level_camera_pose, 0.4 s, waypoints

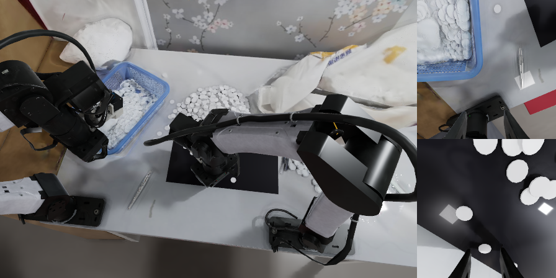R 9 689 229, 2 100 -2, 77 -1 64, 30. L -264 560 253, 5 100 7, 80 0 -59, 40. Camera 704, -1 90 44, 100 1 0
R502672307502600498577499564030 L434640313505600507580500441040

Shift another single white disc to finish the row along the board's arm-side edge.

R494666312500600499563501578038 L434640313505600507580500440040
